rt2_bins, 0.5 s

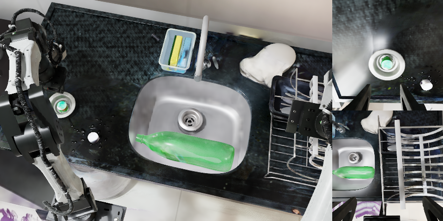R 269 -274 316, 46 0 -89, -1 -100 0, 94. L 313 408 109, 4 0 -100, 1 -100 0, 42. Camera -94 -20 1029, 40 9 -91, 22 -98 0

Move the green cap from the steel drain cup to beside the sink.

0 128 128 128 128 128 128 0 127 129 116 128 128 128 140
